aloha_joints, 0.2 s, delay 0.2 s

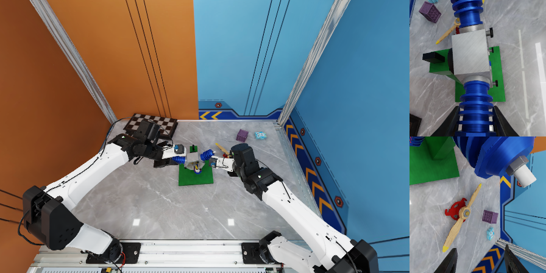R joints 28 66 52 -25 15 -67, 327 -180 196, 78 12 -62, 63 -9 77, 55. L joints -25 90 81 -48 28 61, 322 69 193, 20 -60 -77, -97 0 -24, 39. Camera -54 -64 796, 64 1 -77, 0 -100 -1
[-0.437, 1.572, 1.413, -0.845, 0.482, 1.071, 0.41, 0.489, 1.144, 0.910, -0.436, 0.264, -1.175, 0.57]

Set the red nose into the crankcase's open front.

[-0.439, 1.563, 1.400, -0.827, 0.489, 1.063, 0.00, 0.230, 1.288, 1.127, -0.677, -0.006, -1.123, 0.56]
